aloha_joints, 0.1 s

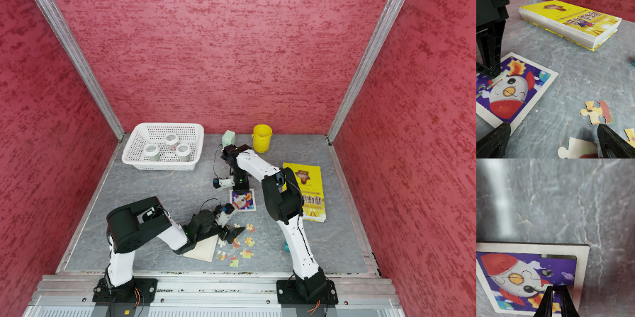R joints 30 134 111 -71 0 -64, 377 -82 20, -6 -3 -100, 100 8 -6, 8. L joints -55 115 33 58 3 -2, 249 -64 19, 49 -77 -41, -83 -55 5, 93. Camera -118 -66 866, 63 0 -78, 1 -100 1
[-0.963, 2.001, 0.568, 1.019, 0.047, -0.037, 0.99, 0.528, 2.336, 1.941, -1.232, -0.004, -1.116, 0.08]

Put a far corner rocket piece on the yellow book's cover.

[-0.960, 2.010, 0.566, 1.002, 0.055, -0.047, 1.00, 0.527, 2.309, 1.947, -1.242, -0.004, -1.117, 0.01]
